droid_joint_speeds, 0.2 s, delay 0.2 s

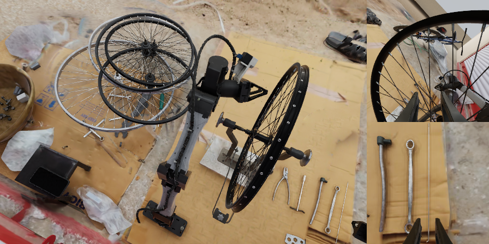R joints -47 115 90 -47 -20 -44, 349 -504 104, 46 1 -89, 0 -100 -1, 20. L joints 4 117 138 -36 65 -29, 498 90 472, 46 -88 -11, -61 -41 68, 32. Camera 52 143 1040, 36 19 -91, 47 -88 0

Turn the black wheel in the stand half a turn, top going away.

[0.00, 0.00, 0.00, 0.00, 0.00, 0.00, 0.78, 0.00, 0.01, 0.02, -0.02, 0.00, 0.00, 0.65]
